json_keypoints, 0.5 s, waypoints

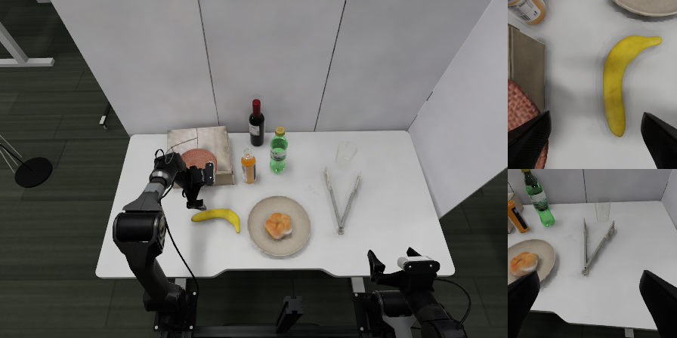R 100 -287 258, 88 13 -47, 9 -99 -9, 99. L 339 246 116, 3 -27 -96, -100 -9 -1, 89. Camera -133 43 1054, 52 3 -85, 2 -100 -2
{"right": {"points": [-4.6, -302.0, 313.9, 94.8, -227.6, 263.4, 106.0, -345.9, 252.4]}, "left": {"points": [335.2, 277.9, 231.9, 285.1, 240.9, 115.7, 393.7, 251.1, 116.8]}}

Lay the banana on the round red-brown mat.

{"left": {"points": [322.0, 273.3, 222.0, 265.2, 236.9, 108.4, 375.3, 237.1, 106.7]}}
